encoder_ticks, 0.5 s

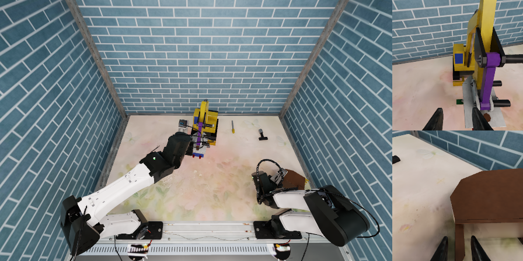R joints 22 74 6 11 56 49, 225 -366 41, 59 -66 -47, -73 -68 5, 29. L joints -46 69 60 -21 -32 -15, 316 104 294, 90 -18 -41, -20 -98 -1, 36. Camera -130 62 874, 64 -1 -77, 0 -100 1
2299,2890,2117,2176,2691,2609,29,1524,2828,2736,1813,1688,1878,36

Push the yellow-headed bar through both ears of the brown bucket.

2297,2887,2114,2178,2688,2608,0,1524,2828,2736,1813,1688,1878,36
